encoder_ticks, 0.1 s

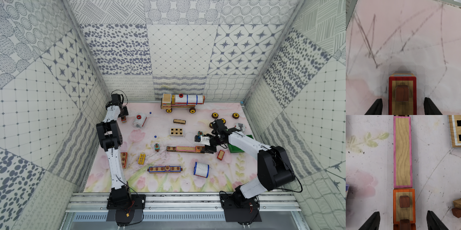R joints 17 90 55 -38 -27 -65, 286 -132 78, 11 52 -85, 99 -9 8, 55. L joints 13 142 124 -41 -4 -6, 589 447 39, 47 17 -87, 33 -95 0, 50. Camera -112 59 894, 63 -1 -78, -1 -100 0
2243,3072,2678,1613,1739,1309,55,2193,3669,3464,1581,1998,1984,50

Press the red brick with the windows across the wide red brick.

2243,3072,2678,1613,1739,1309,55,2195,3680,3455,1601,1998,1984,50
